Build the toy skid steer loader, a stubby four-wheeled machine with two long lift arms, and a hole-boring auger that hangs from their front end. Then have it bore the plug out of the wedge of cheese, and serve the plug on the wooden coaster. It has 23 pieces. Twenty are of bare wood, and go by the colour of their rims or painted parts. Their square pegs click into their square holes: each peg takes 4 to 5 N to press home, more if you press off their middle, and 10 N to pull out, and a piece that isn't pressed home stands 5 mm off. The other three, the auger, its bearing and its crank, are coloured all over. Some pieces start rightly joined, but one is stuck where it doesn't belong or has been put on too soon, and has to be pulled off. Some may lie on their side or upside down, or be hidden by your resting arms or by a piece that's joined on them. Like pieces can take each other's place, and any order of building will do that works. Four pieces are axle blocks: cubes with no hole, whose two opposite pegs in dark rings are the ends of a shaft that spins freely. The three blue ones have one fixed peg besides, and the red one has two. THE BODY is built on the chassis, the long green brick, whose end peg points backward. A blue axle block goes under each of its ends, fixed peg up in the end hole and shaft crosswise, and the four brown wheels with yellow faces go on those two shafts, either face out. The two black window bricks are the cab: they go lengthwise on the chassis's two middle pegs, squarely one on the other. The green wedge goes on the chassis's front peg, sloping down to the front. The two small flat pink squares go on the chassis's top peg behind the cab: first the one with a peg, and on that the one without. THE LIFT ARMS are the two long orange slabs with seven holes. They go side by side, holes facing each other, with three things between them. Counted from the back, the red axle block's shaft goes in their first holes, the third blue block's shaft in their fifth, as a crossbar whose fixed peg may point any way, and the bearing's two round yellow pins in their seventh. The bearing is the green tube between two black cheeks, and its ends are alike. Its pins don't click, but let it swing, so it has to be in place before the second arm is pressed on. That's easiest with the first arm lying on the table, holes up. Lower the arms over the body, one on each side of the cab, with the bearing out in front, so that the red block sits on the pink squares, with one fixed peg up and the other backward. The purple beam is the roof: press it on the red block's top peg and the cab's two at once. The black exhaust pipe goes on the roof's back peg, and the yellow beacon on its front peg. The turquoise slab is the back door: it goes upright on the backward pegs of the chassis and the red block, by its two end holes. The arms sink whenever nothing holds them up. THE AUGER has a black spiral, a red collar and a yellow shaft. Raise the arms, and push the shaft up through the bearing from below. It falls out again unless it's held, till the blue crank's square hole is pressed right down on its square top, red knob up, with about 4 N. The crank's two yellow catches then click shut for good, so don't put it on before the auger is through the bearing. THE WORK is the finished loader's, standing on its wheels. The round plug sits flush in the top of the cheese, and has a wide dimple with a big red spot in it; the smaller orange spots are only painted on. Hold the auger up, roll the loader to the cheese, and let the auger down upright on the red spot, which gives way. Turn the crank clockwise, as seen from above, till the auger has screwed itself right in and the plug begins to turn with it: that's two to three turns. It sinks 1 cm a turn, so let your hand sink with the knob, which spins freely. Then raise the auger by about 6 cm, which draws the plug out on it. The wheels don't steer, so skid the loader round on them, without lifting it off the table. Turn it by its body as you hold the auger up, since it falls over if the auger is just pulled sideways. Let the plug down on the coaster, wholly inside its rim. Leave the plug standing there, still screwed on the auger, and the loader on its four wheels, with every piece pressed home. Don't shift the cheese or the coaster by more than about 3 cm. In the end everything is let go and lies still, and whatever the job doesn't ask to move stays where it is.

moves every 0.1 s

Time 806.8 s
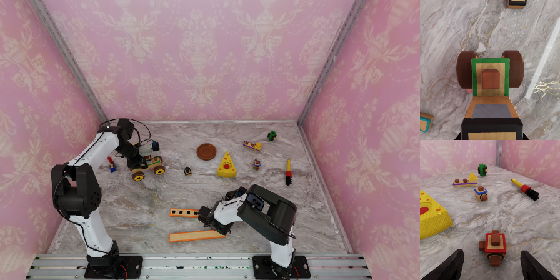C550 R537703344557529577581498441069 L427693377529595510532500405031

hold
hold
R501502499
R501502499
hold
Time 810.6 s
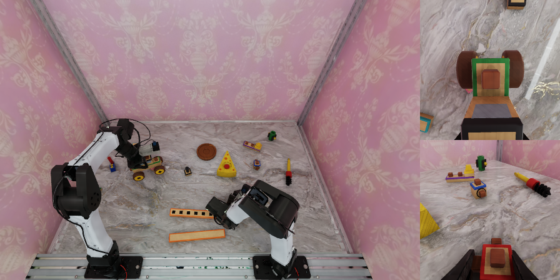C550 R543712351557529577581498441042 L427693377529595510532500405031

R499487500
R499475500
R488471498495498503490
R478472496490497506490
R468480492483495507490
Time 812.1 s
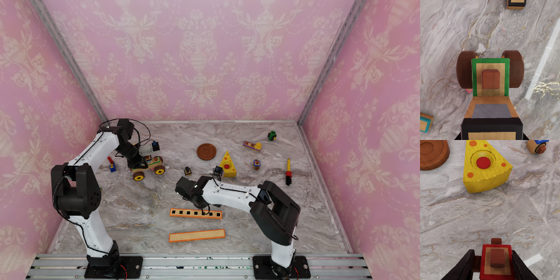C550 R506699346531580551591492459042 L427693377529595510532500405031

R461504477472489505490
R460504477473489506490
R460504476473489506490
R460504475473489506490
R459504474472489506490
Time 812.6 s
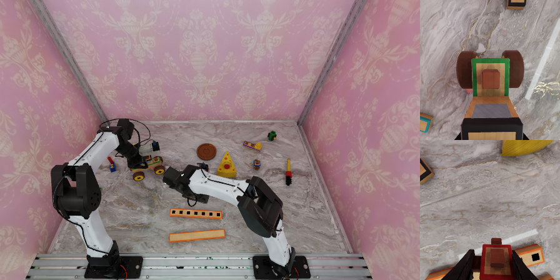C550 R489700343518594528595491470042 L427693377529595510532500405031

R459504474472489507490
R460504473472489507490
R461504473472489507490
R462504473473489507490
R475503477479491505490
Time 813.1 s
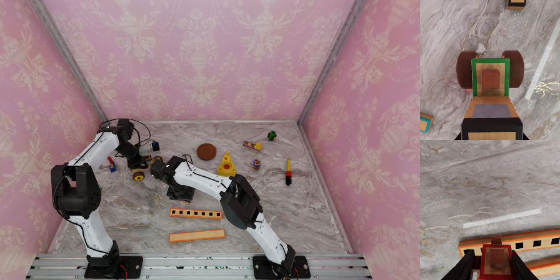C550 R472702338506600502598494481042 L427693377529595510532500405031

R480502477480492504490
R483501479481493504490
R480500482483493505490
R485502482485493504490
R489502482486494502490
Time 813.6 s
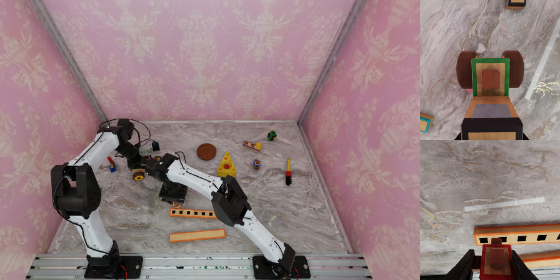C550 R464703335501599486599497487042 L427693377529595510532500405031

R491502484488494502490
R491501486489495502490
R493502486490495502490
R495500488491496502490
R496500488492496502490
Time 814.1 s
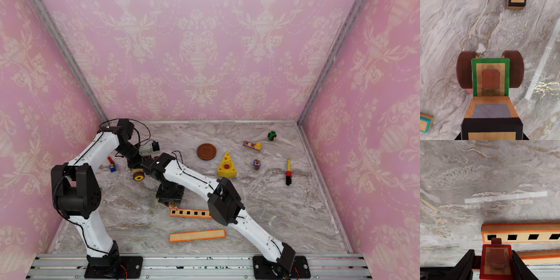C550 R460705333500598478600498490042 L427693377529595510532500405031

R494500489492496502490
R495500490492496502490
R496501490493497501490
R502500488493497499490
R503498489494497499490
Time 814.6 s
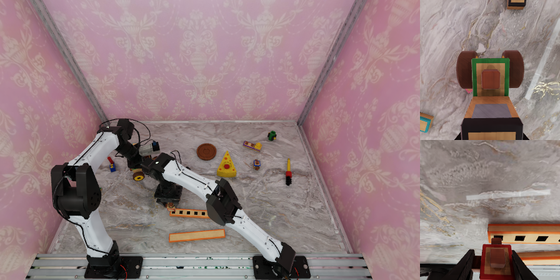C550 R458705333497597476600501491042 L427693377529595510532500405031

R502498490494497499490
R502498490494497499490
R502498491494498499490
R504498491495498498490
R505498492496498498490
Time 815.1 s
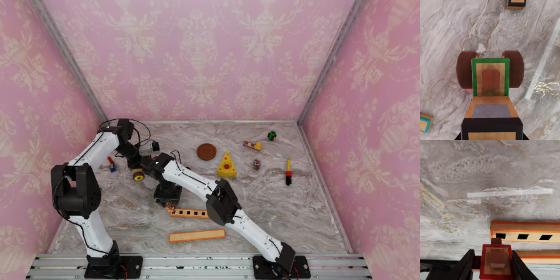C550 R457705332496596473600503493042 L427693377529595510532500405031

R506499494497499497490
R507499495497499496490
R507499495497500496490
R507499496498500496490
R507499496498500496490
R508499496498500496490
R508499496498500496490
R508499496498500496490
R508502495498500497490
R508504496498500498490
R507505496
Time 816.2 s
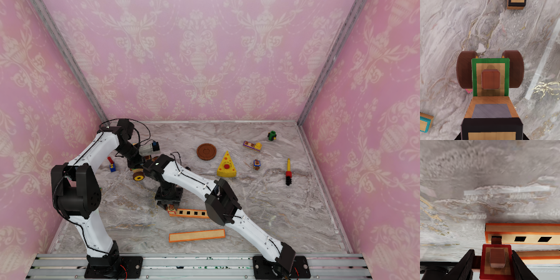C550 R459708330499595470600499493042 L427693377529595510532500405031

R501498499
R497495503502500504490
R495496504503500504490
R493495505503500505490
R493495505503500505490
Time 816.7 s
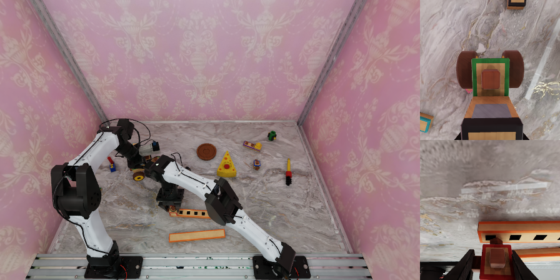C550 R460708329501595468600497493042 L427693377529595510532500405031

R493495505503500505490
R493496506504500505490
R492496507504500505490
R490496508504500506490
R488496509505500506490
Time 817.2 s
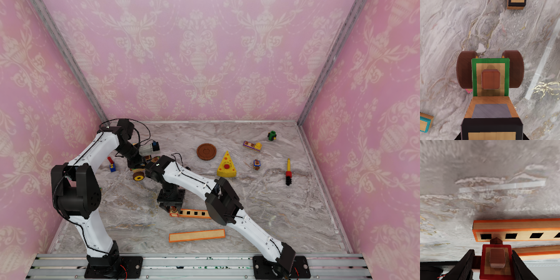C550 R462708328502594467600496494042 L427693377529595510532500405031

R488496509505500506490
R488496509505500506490
R489496508504500506490
R491496506503500505490
R495497504502500503490
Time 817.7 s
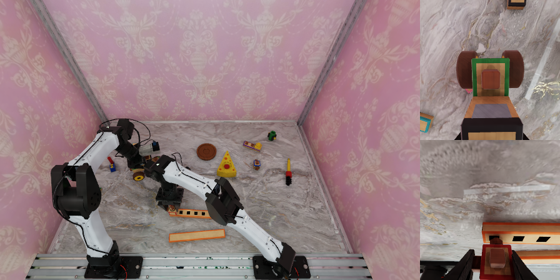C550 R459707330498595470600500494042 L427693377529595510532500405031

R498497502
hold
hold
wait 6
R502498499499505499490
R502495500499509499490
